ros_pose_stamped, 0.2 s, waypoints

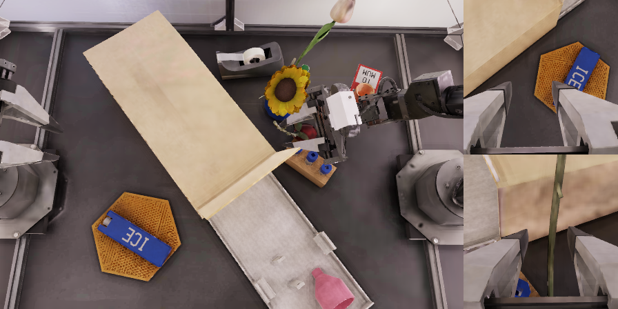R 108 -124 102, -13 87 -48, 95 24 18, 32. L 1 225 342, 0 -58 -82, -100 0 -1, 32. Camera -148 -5 773, 30 0 -95, 1 -100 1
right_pose: {position: {x: 0.1080, y: -0.1244, z: 0.1023}, orientation: {x: -0.490, y: -0.705, z: -0.374, w: 0.350}}
right_gripper: {position: 0.0319}
left_pose: {position: {x: 0.0008, y: 0.2246, z: 0.3421}, orientation: {x: 0.673, y: -0.675, z: 0.216, w: 0.212}}
left_gripper: {position: 0.0317}

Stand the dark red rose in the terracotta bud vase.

right_pose: {position: {x: 0.1100, y: -0.1244, z: 0.1023}, orientation: {x: -0.493, y: -0.703, z: -0.377, w: 0.347}}
right_gripper: {position: 0.0277}
left_pose: {position: {x: 0.0002, y: 0.2251, z: 0.3421}, orientation: {x: 0.674, y: -0.674, z: 0.215, w: 0.212}}
left_gripper: {position: 0.0320}
